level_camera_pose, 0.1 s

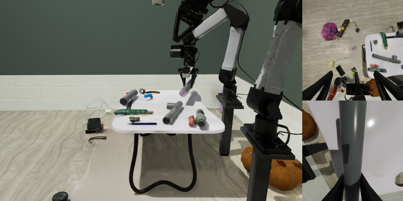R 192 252 1228, -3 99 -16, -96 2 29, 34. L 69 4 660, -47 88 2, 7 1 100, 95. Camera 319, 0 26 97, 100 0 0
R548563557497599484404502529034 L517501415453588502507501600095

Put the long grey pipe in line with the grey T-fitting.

R547569557494599485405499531000
